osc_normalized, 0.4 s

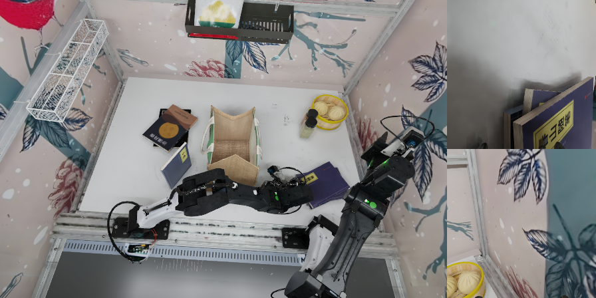R 230 -464 331, 83 -56 -3, -56 -83 0, 50. L 196 -266 28, 62 -51 -60, 28 -57 77, 43. Camera -147 23 889, 49 0 -87, 5 -100 3

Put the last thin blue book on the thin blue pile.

[0.000, 0.000, 0.000, 0.000, 0.000, 0.000, -0.07, -0.090, 0.186, 0.379, 0.473, -0.191, -0.339, 0.06]
